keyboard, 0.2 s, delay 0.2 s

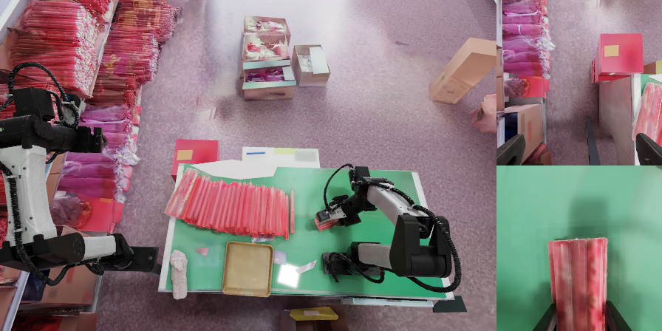R 312 940 269, -32 94 -11, -30 1 95, 38. L -453 652 412, -1 88 48, 100 2 -1, 94. Camera 967, 1 89 46, 100 -1 0

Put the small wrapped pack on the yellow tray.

R> d2 r10 x7
